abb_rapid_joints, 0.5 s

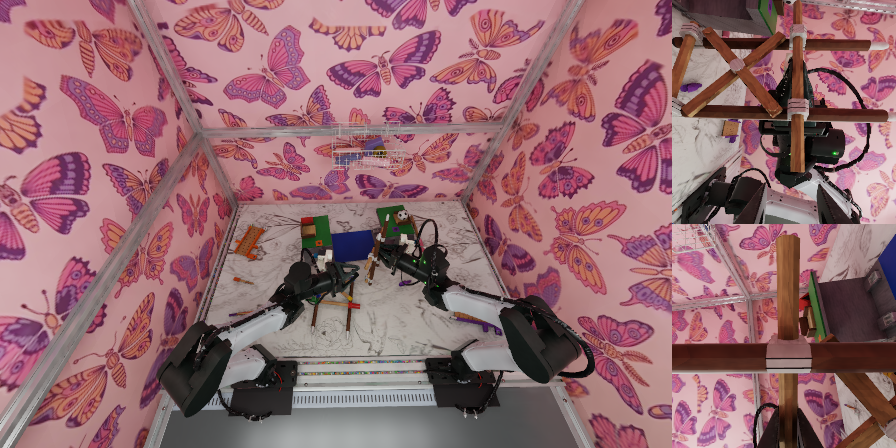R joints 26 79 29 46 -27 95, 327 -63 214, 61 79 -5, -12 2 -99, 11. L joints -37 69 26 38 32 -93, 236 16 223, 36 -93 -7, 13 -3 99, 33. Camera -121 73 886, 64 0 -77, -2 -100 -1
T_ROB_R: MoveAbsJ [25.8,78.6,29.1,46.4,-26.7,94.6], vmax, fine, tool0;
T_ROB_R: g_MoveTo 10.8;
T_ROB_L: MoveAbsJ [-37.2,69.3,26.0,37.9,31.9,-93.1], vmax, fine, tool0;
T_ROB_L: g_MoveTo 32.7;

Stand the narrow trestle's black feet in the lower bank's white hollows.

T_ROB_R: g_MoveTo 0.0;
T_ROB_L: MoveAbsJ [-39.3,72.0,28.4,38.9,29.9,-93.3], vmax, fine, tool0;
T_ROB_L: g_MoveTo 34.0;
